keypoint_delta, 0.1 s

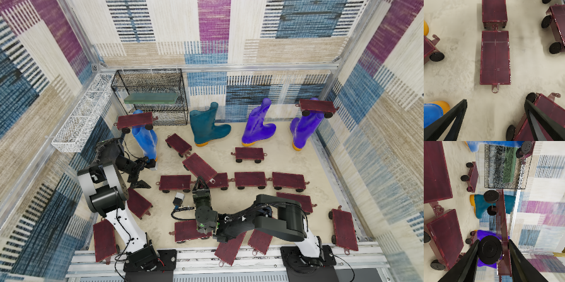R -58 725 370, -13 1 99, -5 -100 1, 45. L -297 783 426, 59 81 0, 2 -1 -100, 92. Camera 879, -1 78 63, 100 2 0

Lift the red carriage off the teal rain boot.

R505499494500479502505513501 L500500500500500495500500504
